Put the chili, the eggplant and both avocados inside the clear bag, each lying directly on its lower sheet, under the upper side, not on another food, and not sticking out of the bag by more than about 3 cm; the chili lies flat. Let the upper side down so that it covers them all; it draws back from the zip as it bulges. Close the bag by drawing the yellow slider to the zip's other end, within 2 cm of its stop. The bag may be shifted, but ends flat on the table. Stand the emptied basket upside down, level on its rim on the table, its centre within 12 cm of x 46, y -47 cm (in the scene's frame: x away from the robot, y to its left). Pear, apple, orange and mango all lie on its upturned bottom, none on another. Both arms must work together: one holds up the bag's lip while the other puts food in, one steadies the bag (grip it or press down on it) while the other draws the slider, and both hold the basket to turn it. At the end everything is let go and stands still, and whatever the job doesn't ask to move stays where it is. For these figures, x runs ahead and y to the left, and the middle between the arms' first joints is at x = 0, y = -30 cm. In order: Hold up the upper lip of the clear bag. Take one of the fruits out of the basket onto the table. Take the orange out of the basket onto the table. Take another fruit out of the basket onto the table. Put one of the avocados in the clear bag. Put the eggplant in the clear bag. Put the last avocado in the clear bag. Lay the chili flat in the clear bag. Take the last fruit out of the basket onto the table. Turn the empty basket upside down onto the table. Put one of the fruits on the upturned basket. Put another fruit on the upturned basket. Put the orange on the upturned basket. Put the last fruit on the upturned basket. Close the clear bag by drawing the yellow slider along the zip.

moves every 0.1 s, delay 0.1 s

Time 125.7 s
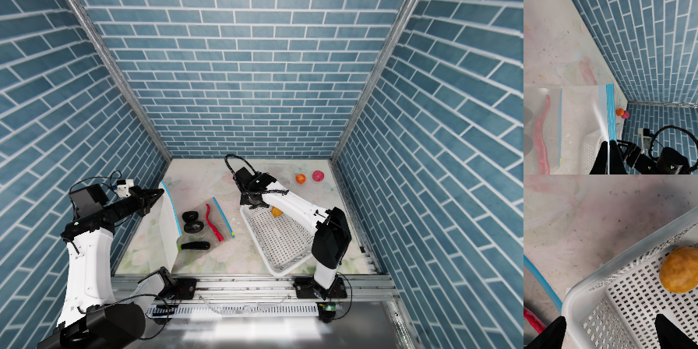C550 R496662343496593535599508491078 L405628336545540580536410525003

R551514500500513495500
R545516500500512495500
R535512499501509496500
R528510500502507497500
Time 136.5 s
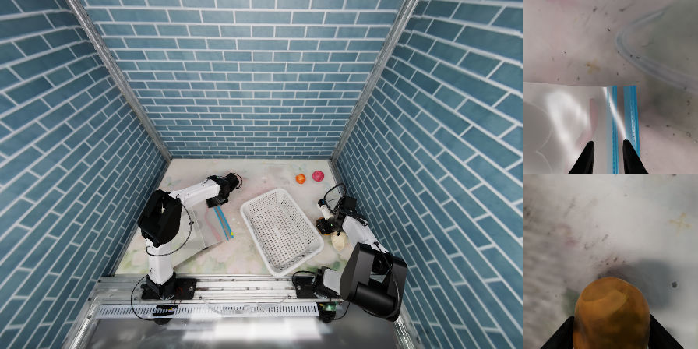C550 R578691326493594532595497530060 L436687356453585525580529552028

R491501505502497505490
R491501505502496505490
R492501505502497505490
R492501505502497505490
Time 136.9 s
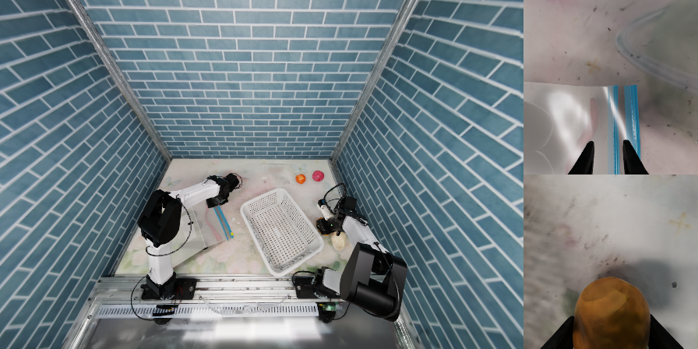C550 R578691326493594532595497530060 L436687356453585525580529552028

R492501505502497505490
R491501505502497505490
R492501505502497505490
R492501505502497504490
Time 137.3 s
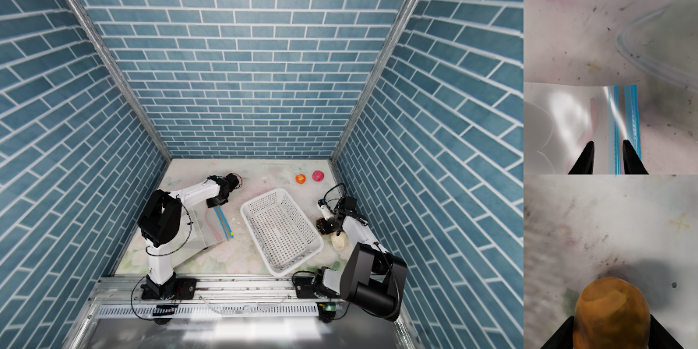C550 R578691326493594533595497530060 L436687356453585525581530551028

R492501504502497504490
R492501504502497504490
R493501504502497504490
R492501504502497504490
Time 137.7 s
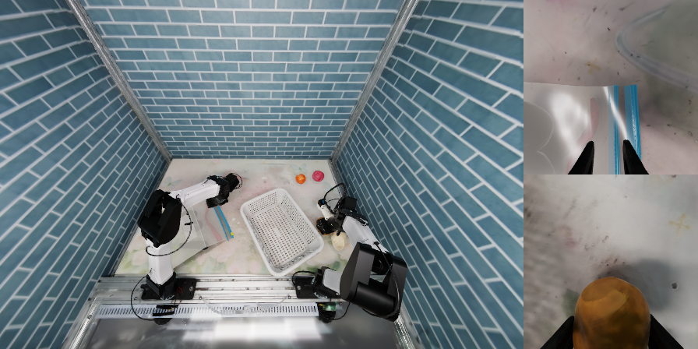C550 R578691326493594533595497530060 L436687356453585525581530551028

R492501504502497504490
R492502504502497504490
R493502503501497504490
R493502503501497504490
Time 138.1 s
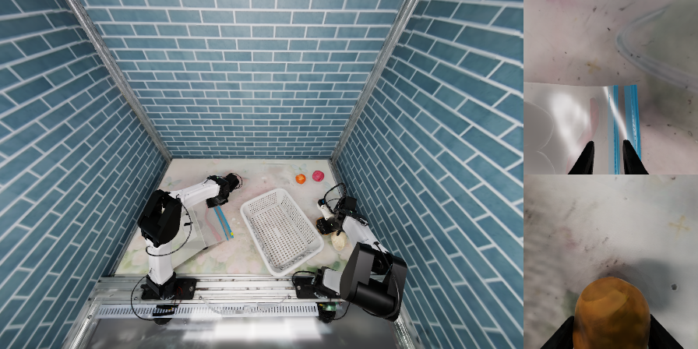C550 R578691326493594533595497530060 L436687356453585525581530551028

R493501503501497504490
R493501503501497504490
R493501503501497504490
R492501503501497504490
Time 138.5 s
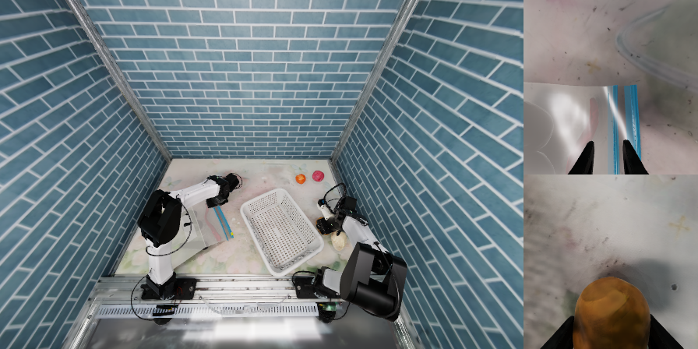C550 R578691326493594533595497530060 L436687356453585525581530551028

R492501503501497504490
R493501503501497504518
R494501503501498504518
R493501503501498504516
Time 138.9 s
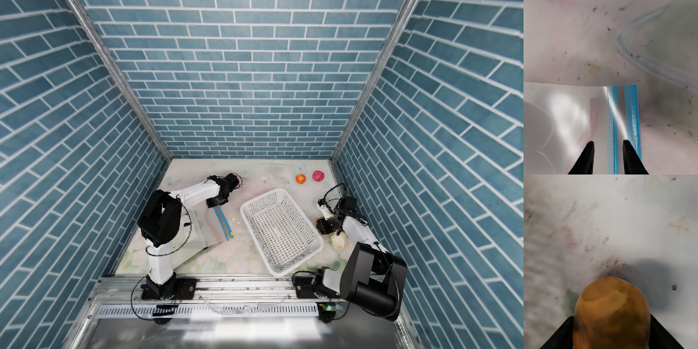C550 R578691327491594533595498531076 L436687356453585525581530551028

R495500502501498503500
R495500502
R496500501
R494479506 L499484499
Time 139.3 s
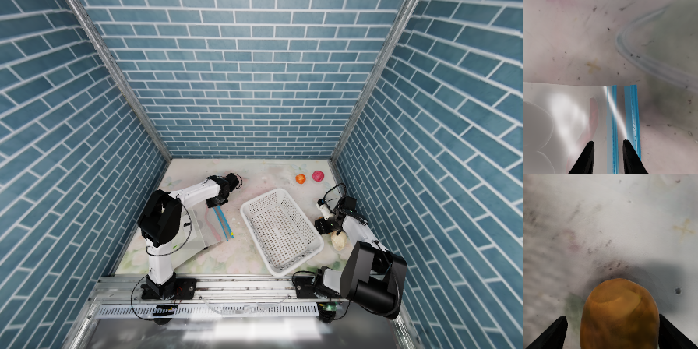C550 R578691327490594534595499531076 L436687356453585525581530551028

R492458511 L497468498
R491438518 L491455494
R489428521 L484448489
R487429515 L475446483
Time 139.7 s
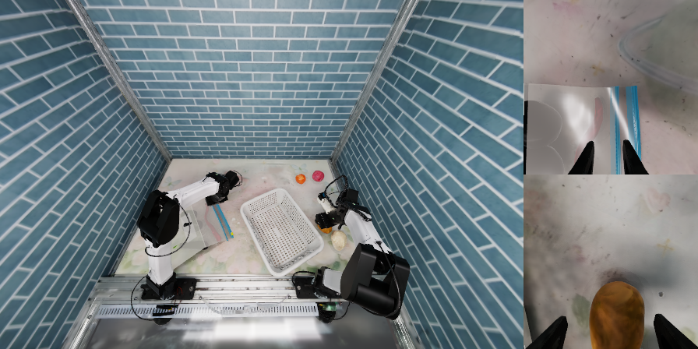C550 R577680332490593535594498533076 L436681356453585525581530551028

R486434509497501502500 L470446482
R488457503501497503500 L481463486498506496500
R491480500506493504500 L494479490494513492500
R491498497510489504500 L505492493492519489500
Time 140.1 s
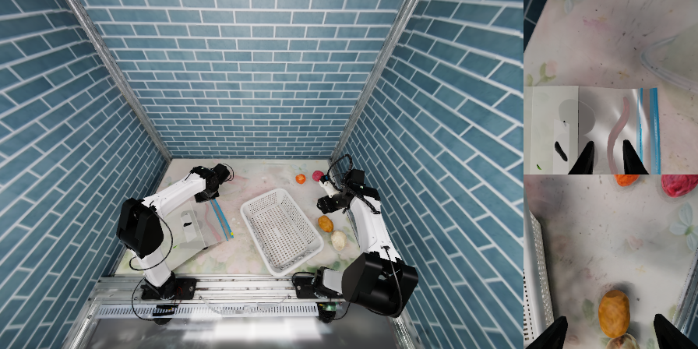C550 R574660339489591540593496535076 L429667352455585526582529549028

R491497502516485503500 L509499494492522487500
R491490510522482501494 L510500496494524485500
R491486515525481500494 L512498498497525484500
R491486517526480499494 L514496501500527484500
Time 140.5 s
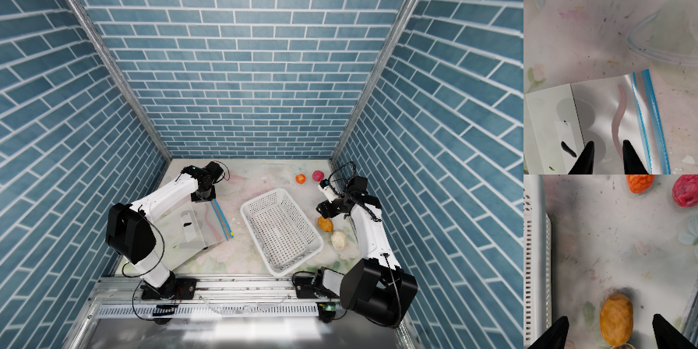C550 R573662337482586547589494545072 L430667349469592523592524530028

R491486517527480498500 L516496502501527484500
R491485517528480497500 L517497504503528485500
R491484516528480496500 L517496505505528485500
R491482517528481495495 L516496505507528485505
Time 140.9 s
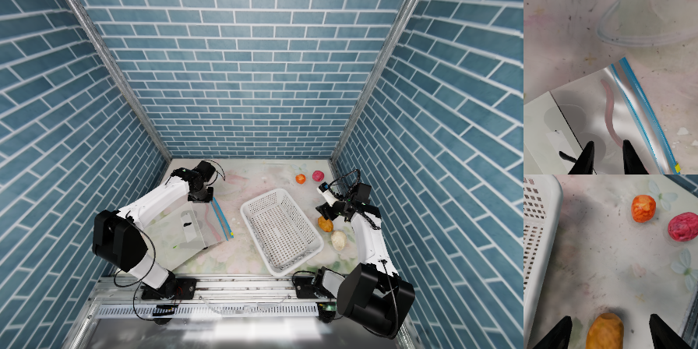C550 R572663340473574562580481557068 L433668348489596525599510503028

R491481517529481494495 L516493505509528485505
R492482516529481493500 L517492507511528485500
R492481515529481493500 L518491508513529486500
R492480514529482492500 L518491508514529486500
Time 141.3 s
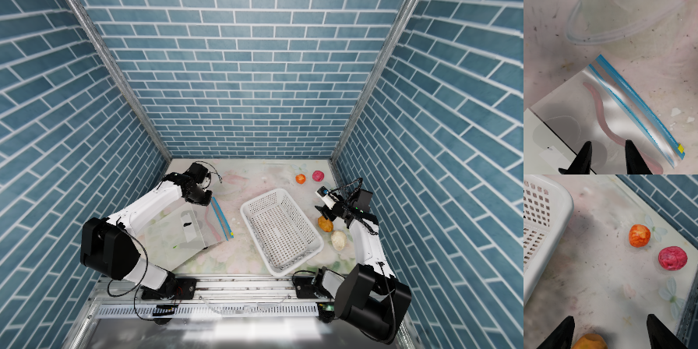C550 R571662344467561572569464562064 L435669347506596527598500479032

R492480514529482491500 L518490508515529487500
R492481513529482490494 L518489509517528487500
R493481513529482490494 L518488509519528487500
R493482512528482489495 L518487509520528488500
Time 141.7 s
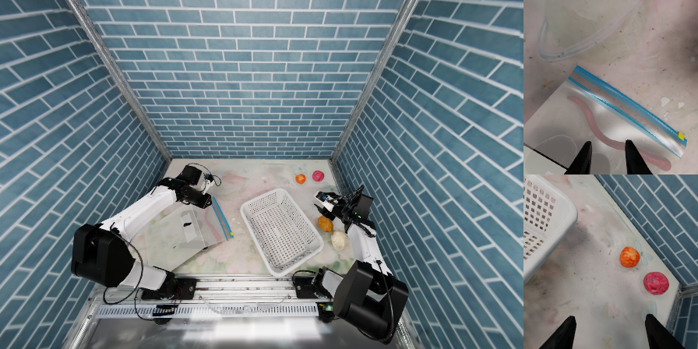C550 R570661346461548578558447562060 L437670346521593530591493458032

R492485511527483489500 L518486509521528488500
R492485510527483489500 L519484510523528488500
R492485510527484488500 L518484509523527489500
R494485510527484488500 L518484509525527489505
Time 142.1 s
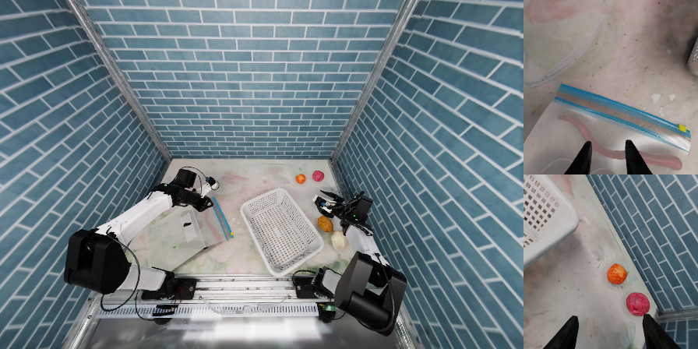C550 R568660349454535581544429555057 L439671345536588533578492437032

R493485509527485487500 L518483509526527489505
R494485508527485487494 L518482509527526489500
R493486507527485486494 L518481509528526490500
R494486506527485486495 L518479509529526490500
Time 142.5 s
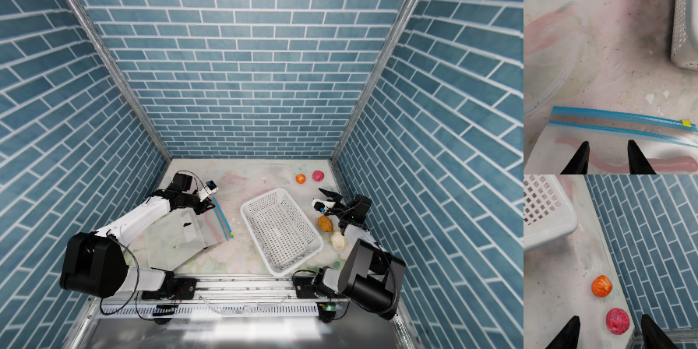C550 R567659352446522581527413541051 L442672345550579535559498420036

R493486506527486485500 L517479508529525490500
R493487505527486485500 L516479507530525491500
R493488504527487485500 L516479506531525491500
R493489504526487484495 L516478505531524491500
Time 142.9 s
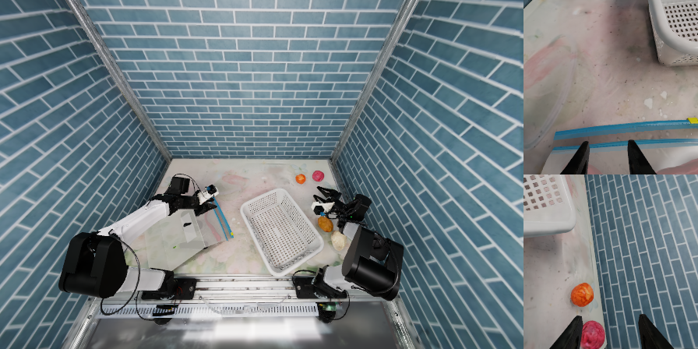C550 R567657355439511578512403523049 L445672346562569537542511410037

R493489504526487484495 L516478505532524491500
R494489502520490488500 L515479505532523492500
R496488502514493492500 L514480504532523492500
R498487501510496494500 L514482503532522492500
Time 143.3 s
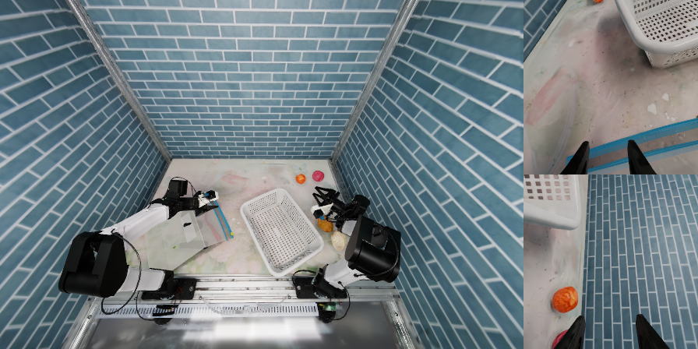C550 R566658355433506574501400508045 L447671346571559538527527408037

R499489502507497496500 L514484502531522493500
R500491502505498497500 L513487500531522493500
R500492502504498498500 L513486500532521493500
R500492503503499498500 L512486499532521493505
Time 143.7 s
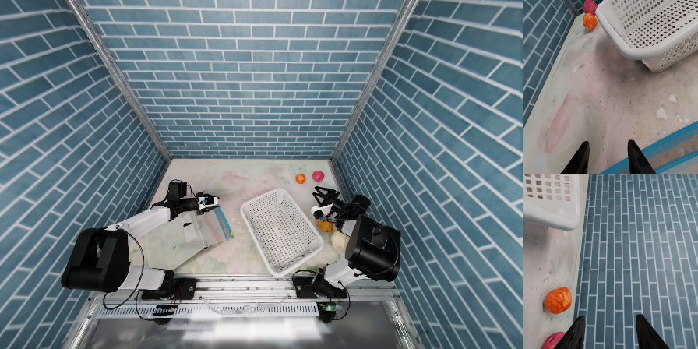C550 R565657355432504573498400504045 L450670347580547537511550414037

R500492503503499498500 L512485499532520494505
R500493503503499499500 L509484499526516494500
R501493503 L506486498519511495500
R501493503 L504487497512508495500
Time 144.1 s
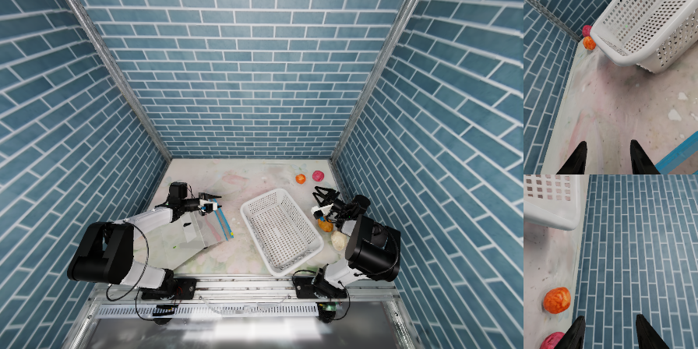C550 R565656355432504573497400503045 L452669347585539535502565424041

R500494503 L503490497509506495500
R500494503 L502491497507505495500
R500495503 L502492497506504496500
R501496502 L502493496505504496500
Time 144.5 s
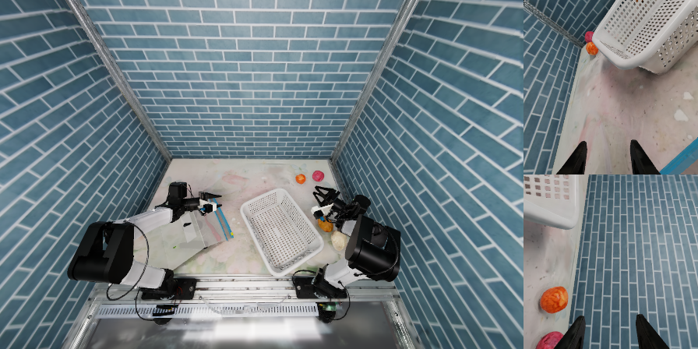C550 R565656355432503573496400501045 L453668347586537535500569427041

R501496502 L502494496504504496500
R501496503 L502494496504504496500
R500496503 L502494496504504496500
R500496503 L502494496504504496500
R501496503 L502494496504504496500
R501496503 L502494496504503496500
R501496503 L501496497503502497500
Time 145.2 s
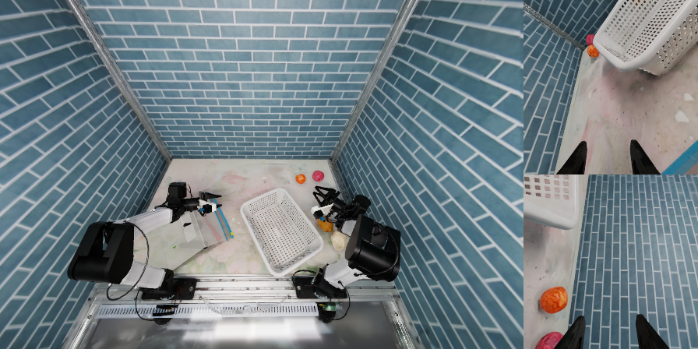C550 R565656355432503573496400501045 L453667347588534534500570429041

R501496503 L501497499
R501496503 L501496500
R500497502 L500497500
R500498501 L500498500
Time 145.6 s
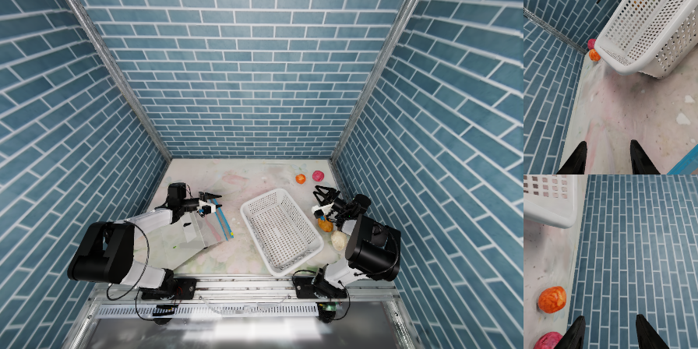C550 R565655356432503573496400501045 L453667346589532533500572430041

hold
hold
L502498500506504499500
L504498499513508499500
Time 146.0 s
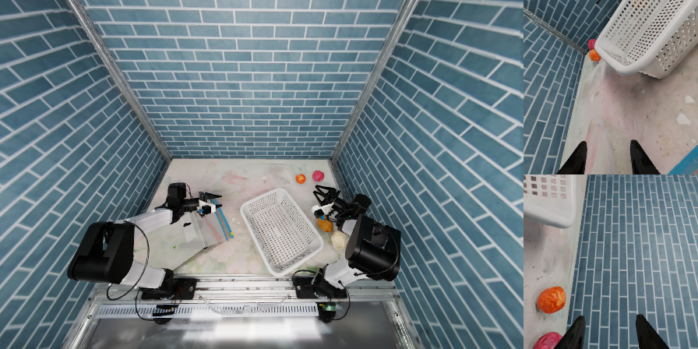C550 R565655356431503573497400501045 L453667346589532533500572431041

L506499499520511498500
L506499498524513498500
L507497498526513498500
L507494498528513498500
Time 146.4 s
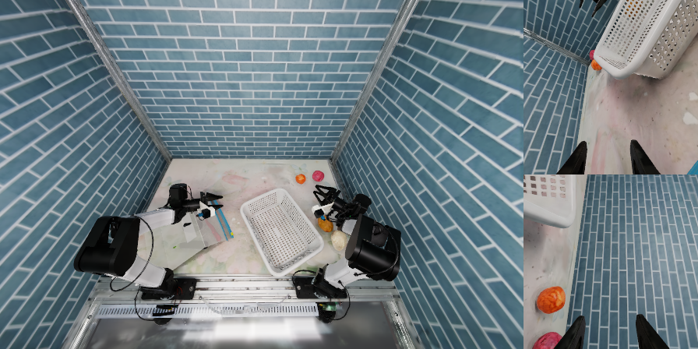C550 R565655356431503573497400501045 L455668346592525529495582442041

L507493498529513498500
L507494497529513498500
L507495497529512498500
L507495497528512498500
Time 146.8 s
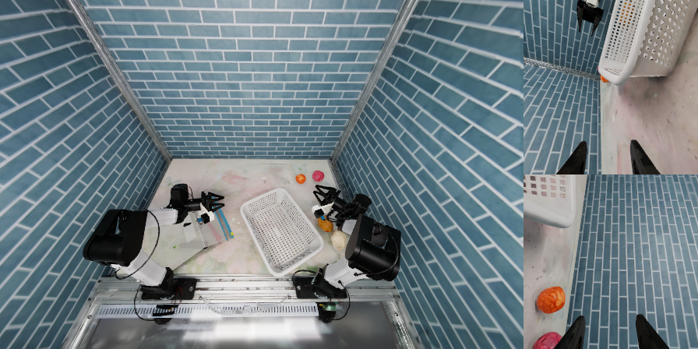C550 R565655356431503573497400501045 L456667346596517523492594466041

L508495497528512498500
L508495497529512498500
L519503496522508499500
L530510495515505499500
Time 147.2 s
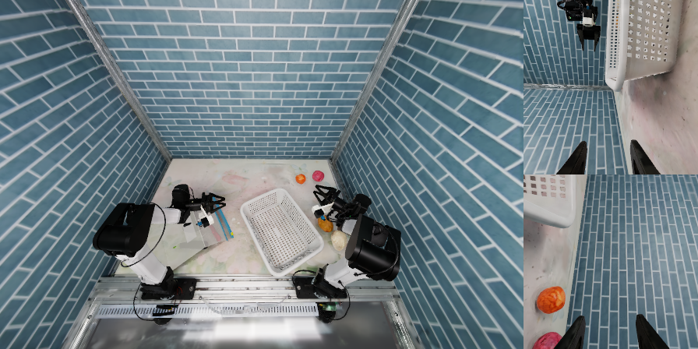C550 R565655356431503573497400501045 L458668345598510516492599491041

L537515493508502499500
L535513496503499500500
L530506502502495499500
L526499505502494499500
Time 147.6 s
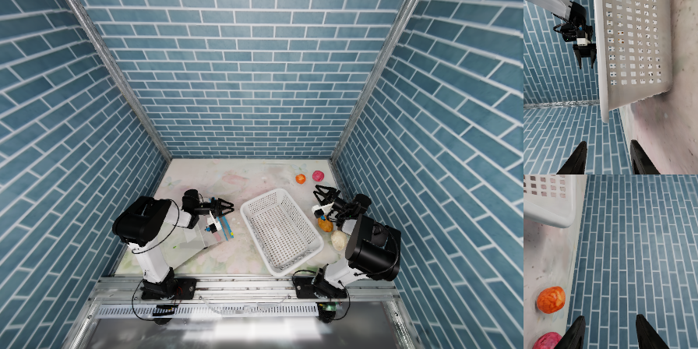C550 R565655356431503573497400501045 L469673340599508507492600499041

L525499504501493499500
L524500504499494499500
L524500504498494499500
L516501506498494499500
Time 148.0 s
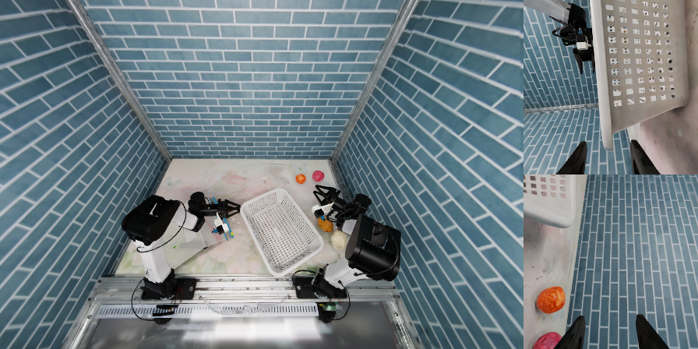C550 R565655356431503573497400501045 L477673338600506507494600502041

L509499508498493500500
L504498510499493500500
L502499510499494500500
L502498508499495500460
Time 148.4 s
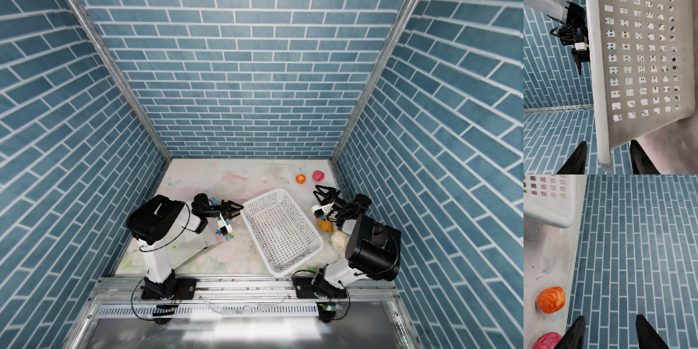C550 R565655356431503573497400501045 L480673338599506509494600501041

L502498507499495500460
L502498507499496500480
L501502507499496501491
L501501507501496501491
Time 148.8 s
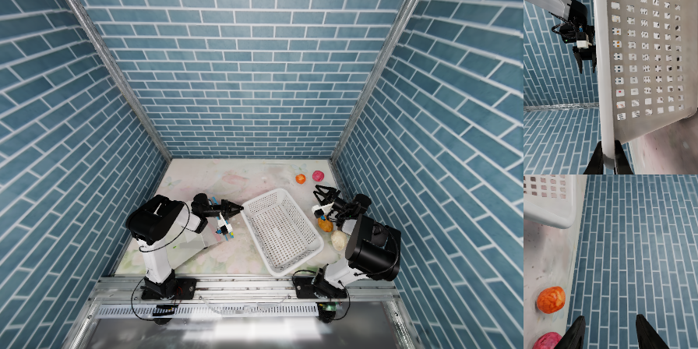C550 R565655356431503573497400501045 L480672339599506509494600499010

L502501506501496501491
L502501506501496501491
L502501506501496501491
L502501506501496501491
L502501506501496501491
L495501516501493501491
L487501526501491501491
L482500534501489501491
L476500541501487501491
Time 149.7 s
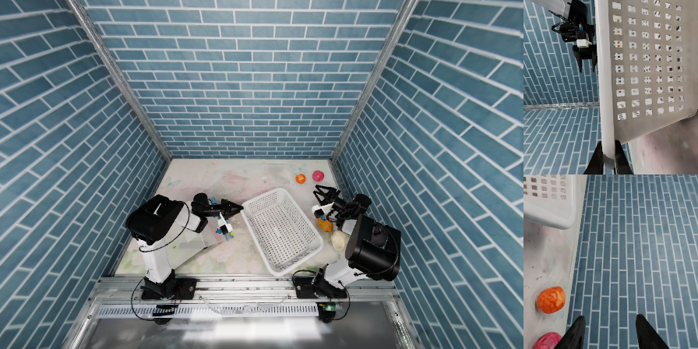C550 R565655356431503573497400501045 L478672341599506511494600498010

L474500543502487501491
L476500541502487501491
L476500540503488501491
L476500540503488500491
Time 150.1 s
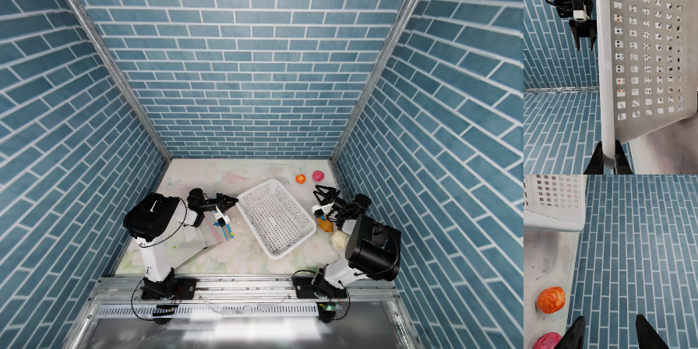C550 R565655356431503573497400501045 L472672350598507520494600496010

L475499541503488500491
L475499541503488501491
L481499530503490501491
R500508500 L482500528503491501491
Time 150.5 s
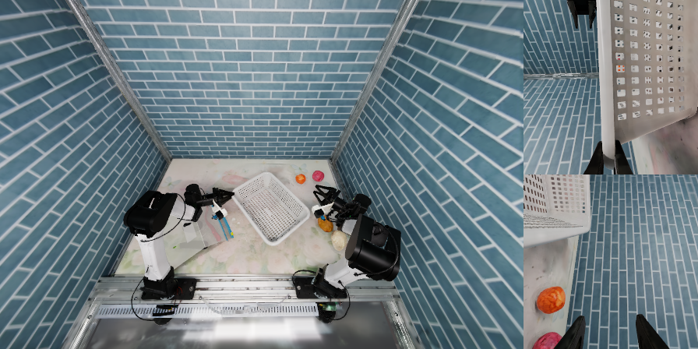C550 R565655356431503573497400501045 L466672360596506528495600496010

R500514500 L483500526503491501491
R500517500 L482499529503491501491
R499512498 L484499524503492501491
R498509497 L486499522503492501491
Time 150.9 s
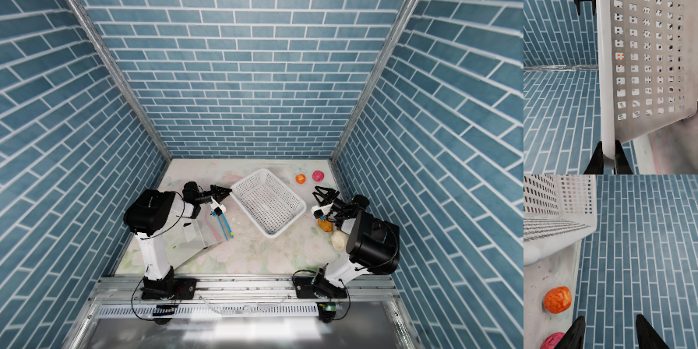C550 R566658357431503573498400502045 L462672365594507532495600496010

R497509496 L488499520503492501491
R497511495 L488499521503492501491
R497512495 L486499522503492501491
R498511495 L486499522503492501491
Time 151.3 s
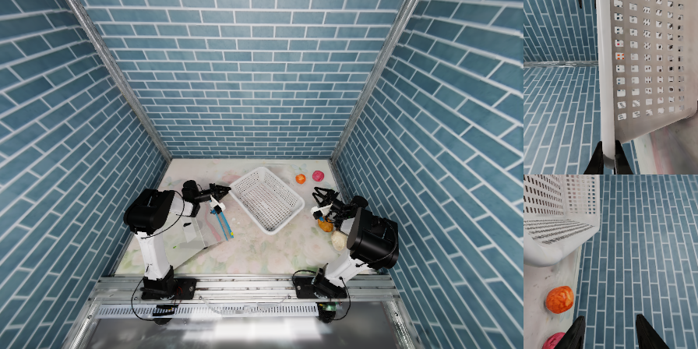C550 R566661357431503573497400501045 L461672368594507534495600496010

R498510496 L486499522503492501491
R498511495 L487499521503492501491
R498508495 L488499518503493501491
R498506495 L490499515503493501491
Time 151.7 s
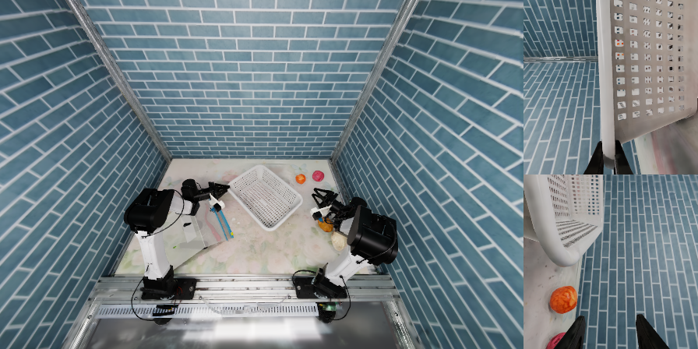C550 R566663357431503573497400501045 L459672370593507537495600495010

R498504495 L491499514503494501491
R498504495 L491499513503494501491
R498504495 L491499513503494501491
R498504495 L491499513503494501491
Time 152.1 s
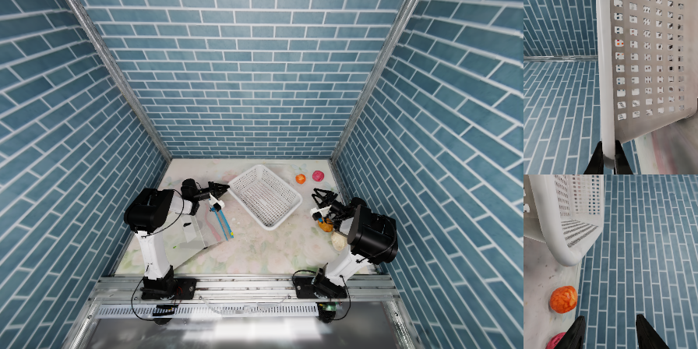C550 R566663357431503573496400500045 L459672371593507537495600495010

R498503496 L491499513503494501491
R499502497 L491499513503494501491
R499503497 L492499512503494501491
R499503497 L495499509503496501491
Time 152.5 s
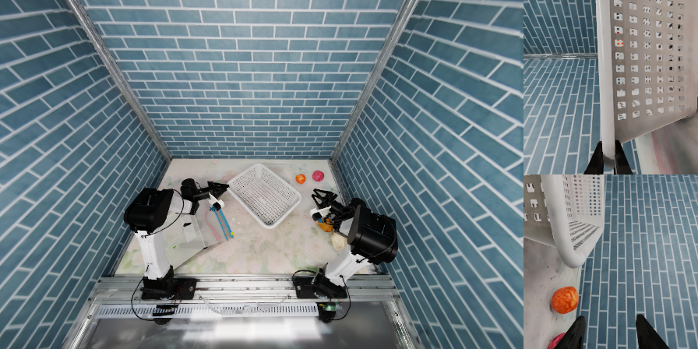C550 R566663356431503573497400500045 L458672372592507539495600495010

R499503497 L498499505502498501491
R499503497 L500499503
R499503497 L500499502
R499502498
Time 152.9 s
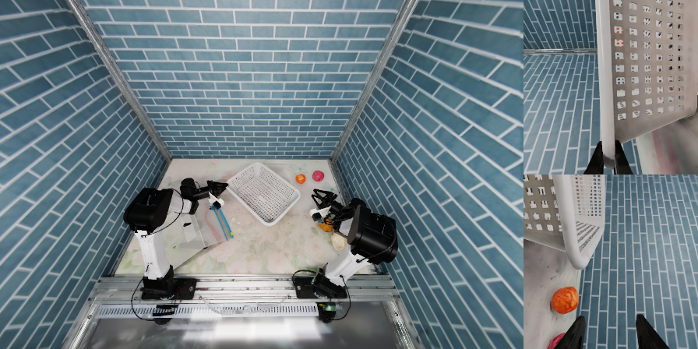C550 R565664356431503573497400501045 L457672374591507541494600495010

hold
hold
hold
R491512500499497498500
R481524500498494496500
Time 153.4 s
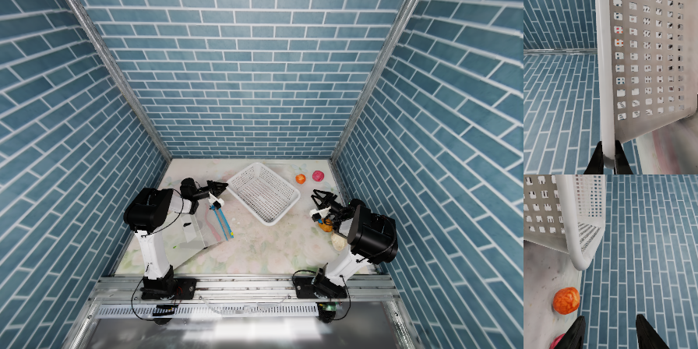C550 R565664356431503573497400501045 L457672374591507541494600495010

R479527500498493496500
R479521502499496497500
R482511505
R481505508
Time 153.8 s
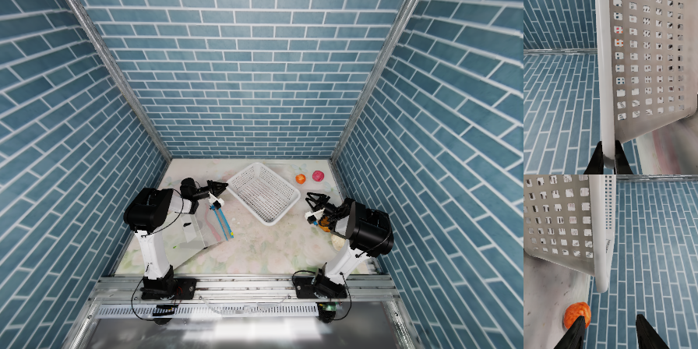C550 R558671356426506567495400504045 L457672374591507541494600495010

R481501511502502499500
R483499513502503500500
R484499513501504500500
R491498510501504500500
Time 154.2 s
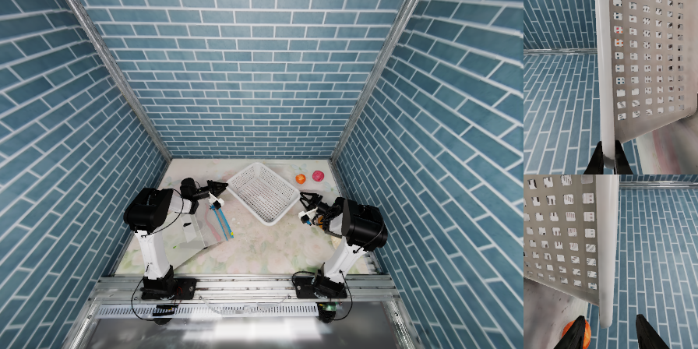C550 R550672358424506565494400503045 L457672374591507541494600496010

R498497508501504500500
R504498506501504500500
R504499505501503500500
R503499504501503500460
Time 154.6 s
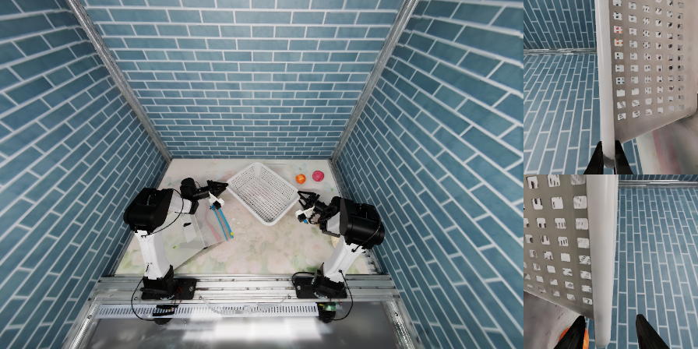C550 R548672359425506566495400502045 L457672374591507541494600496010

R503499504501503500460
R503498503501502499477
R502497503501502499491 L501500498
R502497503501502499491 L501500498
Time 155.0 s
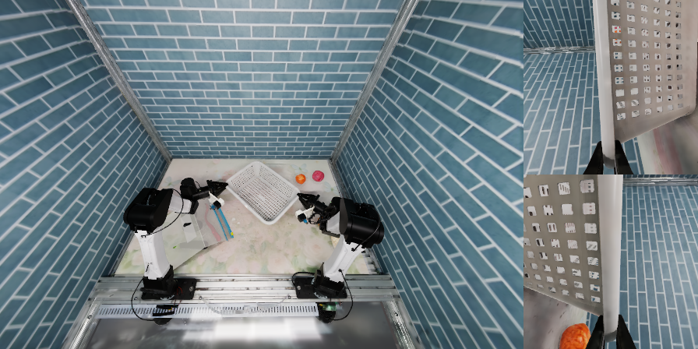C550 R548673359426506567495400503010 L456672375590507543493600497010

R502497503501502499491 L502500498
R502497503 L501500498
R502497503 L501499498
R502497503 L501500498
R502497502 L501500498
R503486501496501501491 L502491498495502499491
R505475500491501502491 L502482498490503500491
R507462502485501503491 L503467498484503500491
R508453504481501505491 L503454497480502500491
